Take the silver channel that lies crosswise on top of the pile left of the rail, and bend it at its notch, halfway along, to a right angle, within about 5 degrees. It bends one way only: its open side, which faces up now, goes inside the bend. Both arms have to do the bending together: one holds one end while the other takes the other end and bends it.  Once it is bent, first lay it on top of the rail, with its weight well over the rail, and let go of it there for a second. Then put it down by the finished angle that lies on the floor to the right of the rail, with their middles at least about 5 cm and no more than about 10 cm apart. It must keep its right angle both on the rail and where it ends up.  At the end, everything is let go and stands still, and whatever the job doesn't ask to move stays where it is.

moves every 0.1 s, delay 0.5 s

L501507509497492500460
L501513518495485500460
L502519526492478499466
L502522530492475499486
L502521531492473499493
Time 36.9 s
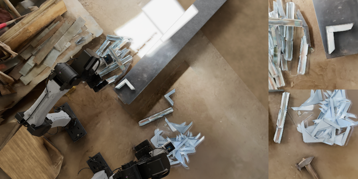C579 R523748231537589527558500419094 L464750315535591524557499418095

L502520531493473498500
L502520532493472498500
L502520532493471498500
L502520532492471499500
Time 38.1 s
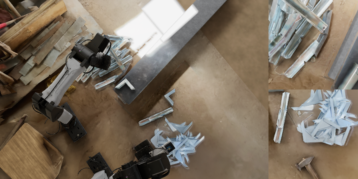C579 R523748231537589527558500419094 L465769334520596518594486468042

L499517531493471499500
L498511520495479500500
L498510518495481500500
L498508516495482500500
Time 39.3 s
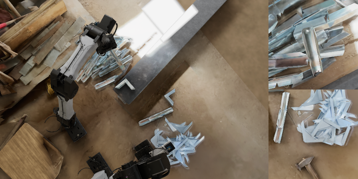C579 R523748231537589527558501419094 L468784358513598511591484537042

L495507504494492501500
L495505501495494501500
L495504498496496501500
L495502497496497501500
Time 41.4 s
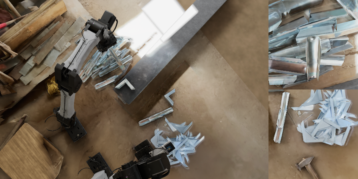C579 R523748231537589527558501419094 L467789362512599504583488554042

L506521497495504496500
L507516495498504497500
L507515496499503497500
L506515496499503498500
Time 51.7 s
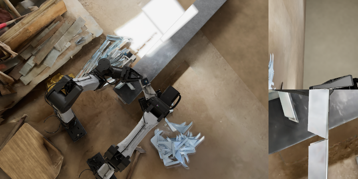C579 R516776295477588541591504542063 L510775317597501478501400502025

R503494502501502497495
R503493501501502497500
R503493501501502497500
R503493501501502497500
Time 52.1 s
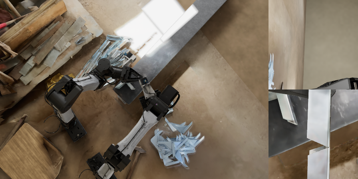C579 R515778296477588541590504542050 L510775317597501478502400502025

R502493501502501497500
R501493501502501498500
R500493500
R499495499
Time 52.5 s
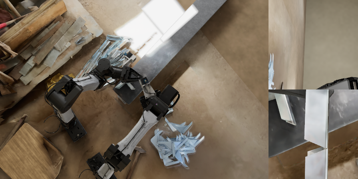C579 R516779296478589541591504542043 L510775317597501478502400502025

R499498499
hold
R500502500
R500502500
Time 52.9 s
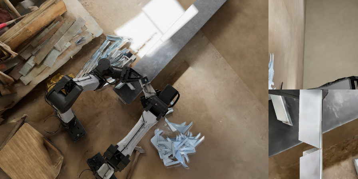C579 R516778296480589541591502541043 L510775317597501478502400502025

R500502500
R499502500
R499502500
R499502500
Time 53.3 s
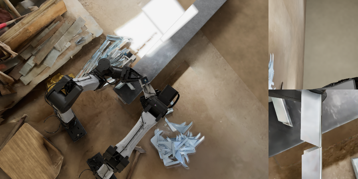C579 R516776296481588543591500540043 L510775317597501478502400502025

R500502500
R500502500
R500502500499500500460 L500500500500500500490
R500502500499500500460
R500502500499500500479
R500502500499500500486
R500502500499500500486
R500501500500500500486
R497501499500508500490
R494501499500517500490
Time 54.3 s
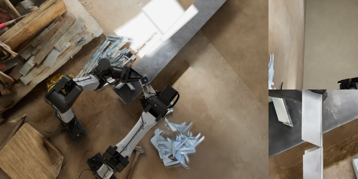C579 R516776296481588543591500540015 L510775317597501478502400502025

R492500499500524500490
R492499501500527499490 L501498501
R492499503500528499490 L501498502
R492499503500529499490 L501498503
R492500504500530499490 L501498503
R492500504500530500490 L501498502
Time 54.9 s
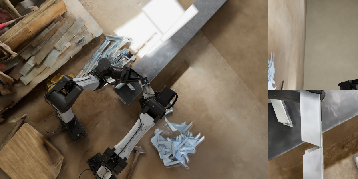C579 R515777295484588544595501532015 L510776316597502476502400502024

R493501504500530500490 L501499502
R493501504500530500490 L501499502
R492502504500530500490
R492502504500530499490
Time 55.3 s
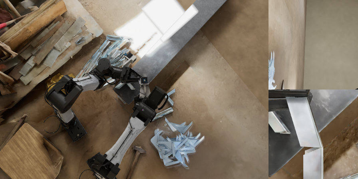C579 R512777295497589546600500505015 L510776317597502476502400502024

R493502504500530499490
R493502504500529499490
R493503504500529499490
R494503505500529500490
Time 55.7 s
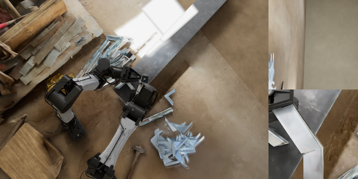C579 R509776297511589545597500476015 L510776317597501477502400501024

R494503506499530500490
R495504507499530501490 L501502500
R497504504499522501490 L500503500
R496505504499521501490 L500503499
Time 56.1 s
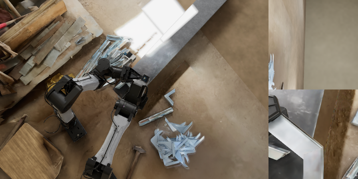C579 R507776298523589540588499452015 L510775317597501478501400501024

R496505505499522501490 L500503499
R496505504499519501490 L500503499
R496505505500520500490 L500502499
R496504505500522500490 L500502499
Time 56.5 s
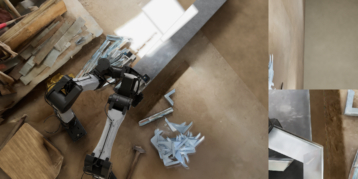C579 R505776301535588531569499427015 L510775317598500478501400501024

R497504505500519500490
R498504503499513500490
R498504501500507500490
R499504501499504500490
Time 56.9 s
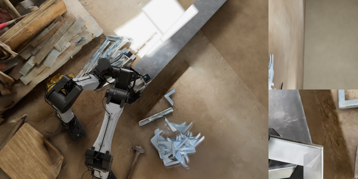C579 R504776302540588525555498417015 L510775318598501478501400501024

R499504501499503500490
R499504502
R499503502
R499503501
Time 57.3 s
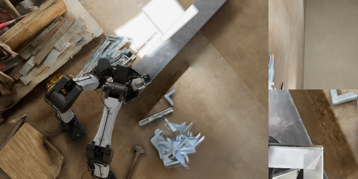C579 R504776304543588518540498408015 L510775317597501477501400501024

R499502501
R499502501
R499502501
R499502501
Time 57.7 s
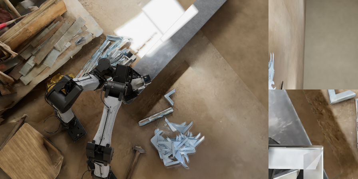C579 R504776304544588516537498407015 L510775317597501477502400502024

hold
hold
hold
hold
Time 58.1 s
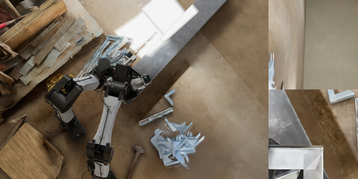C579 R504776304544588515536498407015 L510776317597501477502400502024

L500499500500499500526
L500499500500499500526
L499498499501500500517
R505494497 L499498497
R508492496502502498490 L499499496
R507492496502501498490 L499499496
R505492497 L484497501502502499500
R505492497 L470496506
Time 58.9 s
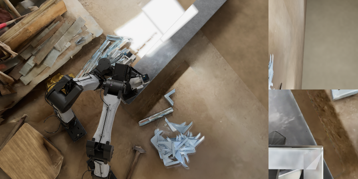C579 R502779305543589515538497408015 L510776318598502479502400504049

R505491498502501498490 L464496507
R511499511501499498490 L461494510502497499500
R517507524501496499490 L463493509501495500500
R519512533500495499490 L465492509501493500500
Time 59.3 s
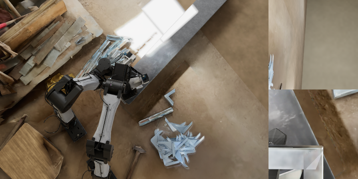C579 R501779305542589515538497408015 L510776318598502479503400504049

R519525538499493500490 L466491514500491501500
R515532538498492501490 L468493516498489501500
R512531535498491502490 L471496516497489502500
R507522528500493502490 L479501511496492502500
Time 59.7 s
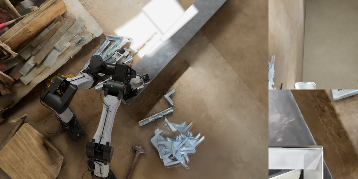C579 R503777305543589516538499408015 L500773322598501482501400503049

R503522521501495502490 L488506505496496502500
R500523515501496502490 L494510501496499502500
R499526514501497502490 L496511500496499502500
R498529511499498502490 L496511500496499502500
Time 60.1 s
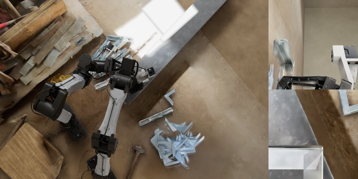C579 R510782314544588518542497409015 L490767328600500493499400499049

R499527510499498502490 L496510500497499502500
R499525511 L496510500497499502500
R499527509499498502490 L497508500
R499527509499499503490 L498504500
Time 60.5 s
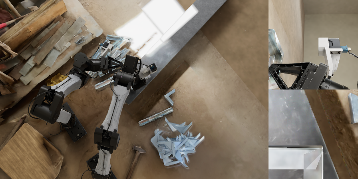C579 R512786319543588520545498411015 L487765330600500497500400499049

R499528508499499503490
R499524508
R498522507499499502490
R497519507499499502490
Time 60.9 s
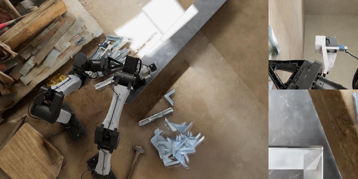C579 R512788320543588521546498411015 L487767330600501498501400502049

R497518506498499502490
R497518505498499503490
R497518505498499503490
R497515505499499502490
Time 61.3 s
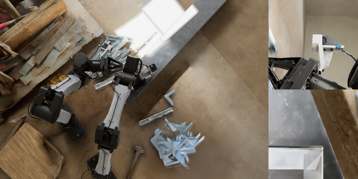C579 R513792320543588521546499411015 L486768330600502498502400503049

R497507504
R498503503
R498502501
R499502500
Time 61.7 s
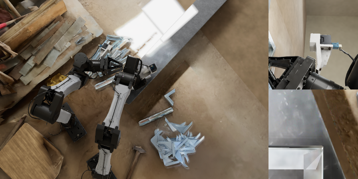C579 R513794321543588520546498411015 L486768330600502498502400503049

R499502500
R499502499
R499502499
R499502499
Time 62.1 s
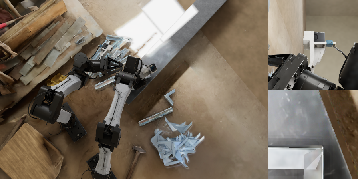C579 R512796322542589521546499411015 L486768329600502498502400503049

R500502499
R500502499
R500502499
R499502499
R499502499
R499502499499499501529
R500502499499500501529
R500501499499500500522
R500497500
R500497500
R501497499
R501497499
R501497499
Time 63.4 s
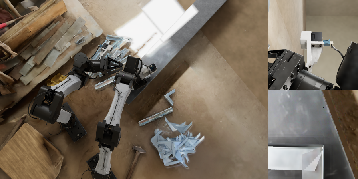C579 R512797322541589520547499412042 L486768329600502498502400503049

R501498499
R502498499
R501497499
R501497500
R501497500
R502497501
R502497501
R501498502
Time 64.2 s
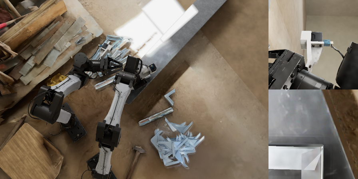C579 R512797322541589520547499412042 L486768329600502498502400503049

R500498502
R500498502
hold
hold
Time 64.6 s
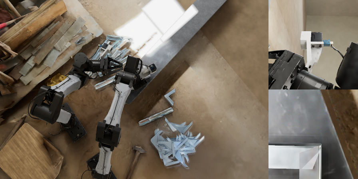C579 R512797321541589519547498412042 L486768329600502498502400503049

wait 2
R500500501501500500495
R501499501501500500495
R500500501501500500491
R500500500500500500491
R500500500500500500491
R500500500500500500491
R500500500500500500491
R500500500500500500491
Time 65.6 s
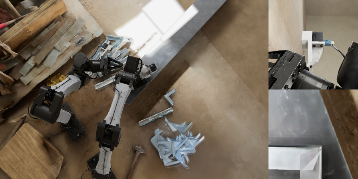C579 R512796322541589520546498411036 L486768329600502498502400503049

R500500500500500500491
R500500500500500500492
R500500500500500500493
R500500500500500500495
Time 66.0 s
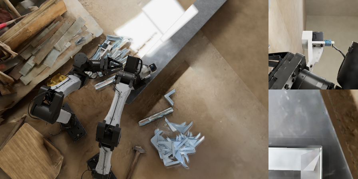C579 R512796322541589520546498411025 L486768329600502498502400503049

R500500500500500500495
R503479497500499500506
R506458494
R516456486
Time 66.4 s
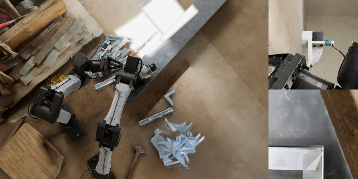C579 R512796322541589520546498411015 L486768329600502498502400503049

R526468475
R529489464494498503500
R530495462495497503500
R527494466499496502500
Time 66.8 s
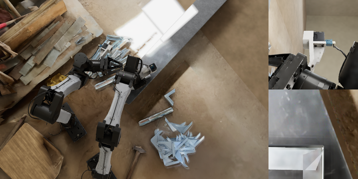C579 R512794322542589521547499412015 L486768329600502498502400503049

R525492472502495501500
R527495478504495500500
R528499482505495500500
R528503482505495500500
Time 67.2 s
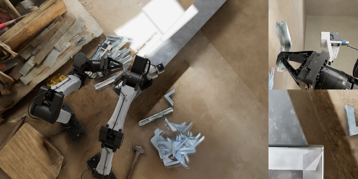C579 R522787317542588519545497411015 L486768329600502498502400503049

R527508484506495500500
R526509485506495499500
R525509488507495498500
R525510490507495498500
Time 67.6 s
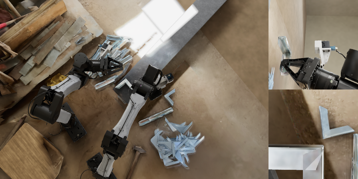C579 R532790306540590516546495411015 L486768329600502498502400503049

R525510490507495498500
R524508492507495497500
R517503496507495497500
R514501499507495498500
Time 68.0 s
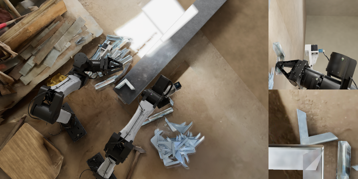C579 R541798297538591515547494412015 L486768329600502498502400503049

R512500501506496498500
R511500500506496499500
R510503498504497499500
R507505497503497500500
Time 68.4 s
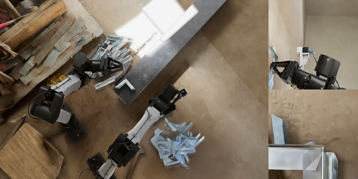C579 R549806291538591516548495412015 L486768329600502498502400503049

R505505499503497500500
R504506499503498501500
R504507499503498501500
R504508498502498501500
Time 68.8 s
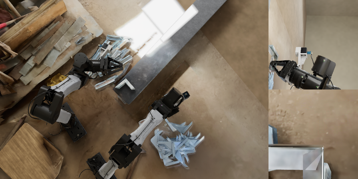C579 R553808289540590519549497413015 L486768329600502498502400503049

R503509498502498501500
R501509500502498502500
R499508501502498502500
R498507502501498502500
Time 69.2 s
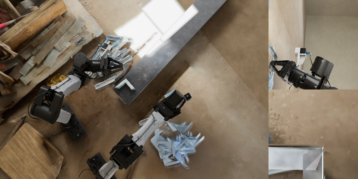C579 R556809288541589521550497413015 L486768329600502498502400503049

R498507501501498502500
R497507501501498502500
R497506501501498502500
R498506501
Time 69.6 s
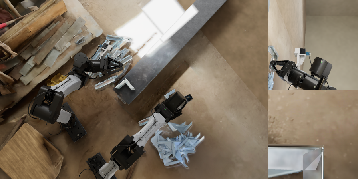C579 R557810287541589521550498413015 L486768329600502498502400503049

R499504501
R500502500
hold
hold
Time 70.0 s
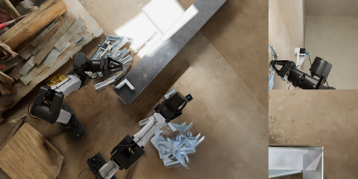C579 R557810287541589522550498414015 L486768329600502498502400503049

hold
hold
R508506498
R517513496
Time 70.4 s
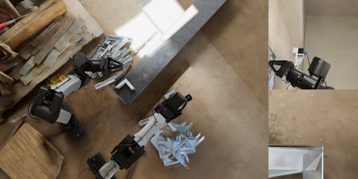C579 R557812288539589523551499414015 L486768329600502498502400503049

R525520495
R529520496
R522507502
R516504506503499497500
R511504508503498497500
R511508508503499497500
